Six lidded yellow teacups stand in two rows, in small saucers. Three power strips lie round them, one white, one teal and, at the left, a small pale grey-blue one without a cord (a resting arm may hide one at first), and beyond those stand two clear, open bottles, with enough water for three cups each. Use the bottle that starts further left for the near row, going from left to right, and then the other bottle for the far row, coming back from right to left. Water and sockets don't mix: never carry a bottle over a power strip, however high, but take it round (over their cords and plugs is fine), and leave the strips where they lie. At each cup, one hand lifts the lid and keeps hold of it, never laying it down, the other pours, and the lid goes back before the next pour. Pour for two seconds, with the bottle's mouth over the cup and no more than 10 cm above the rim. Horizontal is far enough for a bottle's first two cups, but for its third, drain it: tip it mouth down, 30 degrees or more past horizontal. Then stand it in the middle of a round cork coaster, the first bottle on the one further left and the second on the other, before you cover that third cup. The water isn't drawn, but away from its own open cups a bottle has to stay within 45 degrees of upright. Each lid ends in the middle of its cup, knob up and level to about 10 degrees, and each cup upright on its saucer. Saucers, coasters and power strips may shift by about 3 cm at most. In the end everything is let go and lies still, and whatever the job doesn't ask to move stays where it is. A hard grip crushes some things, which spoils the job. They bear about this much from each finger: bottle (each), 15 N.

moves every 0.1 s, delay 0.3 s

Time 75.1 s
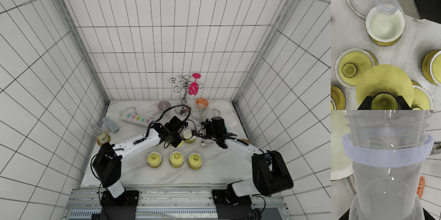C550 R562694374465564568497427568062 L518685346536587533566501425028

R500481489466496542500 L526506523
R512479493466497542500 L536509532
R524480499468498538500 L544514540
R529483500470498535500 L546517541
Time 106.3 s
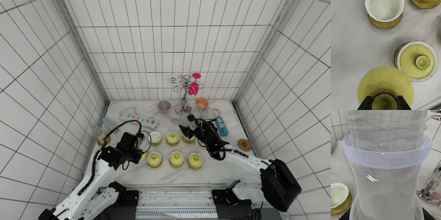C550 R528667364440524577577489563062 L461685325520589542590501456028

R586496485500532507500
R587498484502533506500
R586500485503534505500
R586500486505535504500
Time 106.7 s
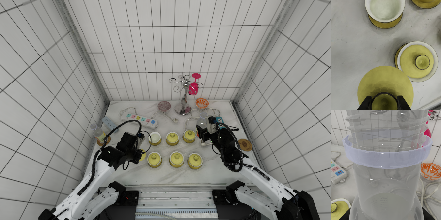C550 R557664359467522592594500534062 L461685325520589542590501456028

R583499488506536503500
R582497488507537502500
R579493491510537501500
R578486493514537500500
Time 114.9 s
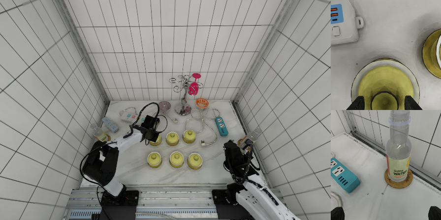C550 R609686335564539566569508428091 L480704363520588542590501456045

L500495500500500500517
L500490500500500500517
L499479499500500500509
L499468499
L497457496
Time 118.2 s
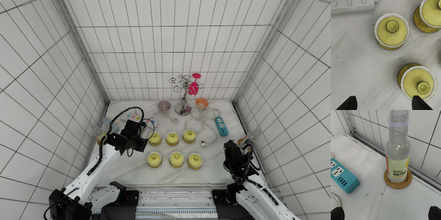C550 R610685335564539566569508428091 L465679338518588543591501460061

hold
hold
hold
hold
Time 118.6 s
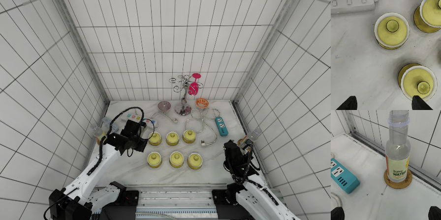C550 R610685335564539566569508428091 L465679338518588543591501460061

hold
hold
hold
hold
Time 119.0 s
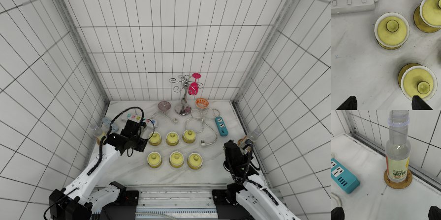C550 R610685335564539566569508428091 L465679338518588543591501460061

hold
hold
hold
hold
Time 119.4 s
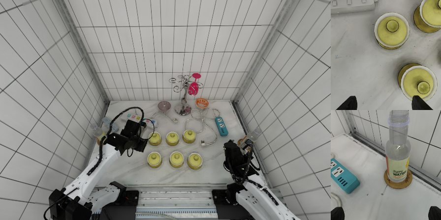C550 R610685335564539566569508428091 L465679338518588543591501460061

done
